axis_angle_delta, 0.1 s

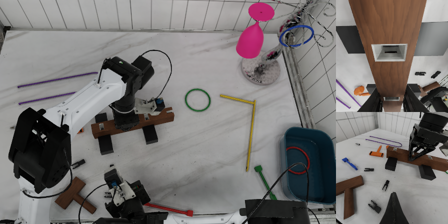R 149 89 108, 82 33 -46, 42 -90 11, 0. L 321 83 82, -9 5 -99, -97 -24 8, 32. Camera 0 11 849, 42 -7 -90, -3 -100 6

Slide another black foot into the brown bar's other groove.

left position: 1.6 0.2 -1.4; rotation: -0.07 -0.31 -0.95 8.6; gripper: 2.0
